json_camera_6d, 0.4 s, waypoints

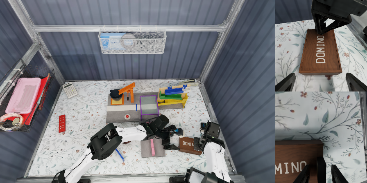R 364 309 859, 22 38 90, 97 5 -26, 34. L 235 292 884, 85 45 29, -20 77 -60, 85. Camera 925, -1 -63 -78
{"right": {"position": [0.364, 0.309, 0.859], "rotation": [0.141, -0.926, 0.351, 0.965, 0.049, -0.257], "gripper": 0.034}, "left": {"position": [0.235, 0.292, 0.884], "rotation": [0.493, -0.449, -0.745, -0.205, 0.772, -0.602], "gripper": 0.085}}

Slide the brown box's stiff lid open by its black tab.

{"right": {"position": [0.364, 0.309, 0.859], "rotation": [0.141, -0.926, 0.351, 0.965, 0.050, -0.257], "gripper": 0.035}, "left": {"position": [0.234, 0.293, 0.888], "rotation": [0.499, -0.457, -0.737, -0.196, 0.768, -0.609], "gripper": 0.086}}
